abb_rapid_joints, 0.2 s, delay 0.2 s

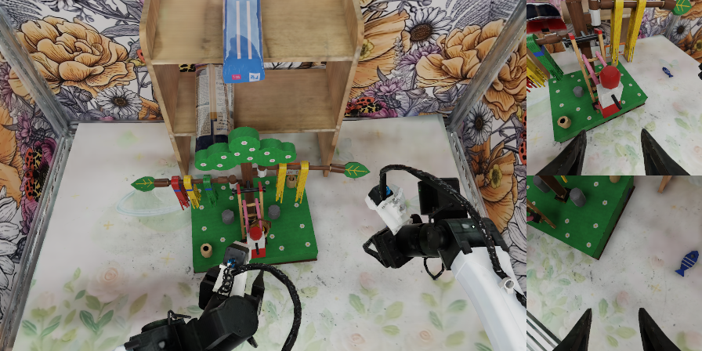R joints 2 79 66 -56 -22 -25, 300 -232 165, 33 38 -86, 53 -83 -16, 49. L joints -66 68 49 -18 -39 -27, 229 36 214, 82 -32 -47, -35 -94 3, 55. Camera -8 14 926, 53 -2 -85, -2 -100 1
T_ROB_R: MoveAbsJ [2.4,78.9,65.9,-55.9,-21.8,-24.6], vmax, fine, tool0;
T_ROB_R: g_MoveTo 48.8;
T_ROB_L: MoveAbsJ [-66.4,67.9,49.0,-17.8,-38.7,-27.1], vmax, fine, tool0;
T_ROB_L: g_MoveTo 55.5;

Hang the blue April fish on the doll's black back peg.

T_ROB_R: MoveAbsJ [-0.2,87.1,67.2,-59.2,-9.2,-12.9], vmax, fine, tool0;
T_ROB_R: g_MoveTo 47.6;
T_ROB_L: MoveAbsJ [-60.2,56.8,39.3,-8.3,-21.9,-13.8], vmax, fine, tool0;
T_ROB_L: g_MoveTo 56.1;
